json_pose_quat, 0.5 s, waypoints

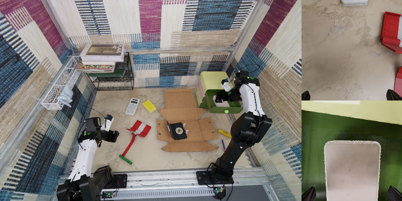R 414 -438 203, 31 2 -95, 5 -100 -1, 93. L 261 312 112, 53 -20 -83, -33 -94 1, 94. Camera -109 46 883, 63 0 -78, -3 -100 -3
{"right": {"position": [0.414, -0.438, 0.203], "rotation": [0.007, -0.987, -0.026, -0.157], "gripper": 0.093}, "left": {"position": [0.261, 0.312, 0.112], "rotation": [0.055, 0.942, -0.160, 0.289], "gripper": 0.094}}

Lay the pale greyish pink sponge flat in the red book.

{"right": {"position": [0.427, -0.437, 0.181], "rotation": [0.014, -0.987, -0.028, -0.156], "gripper": 0.094}, "left": {"position": [0.263, 0.312, 0.115], "rotation": [0.054, 0.941, -0.162, 0.293]}}
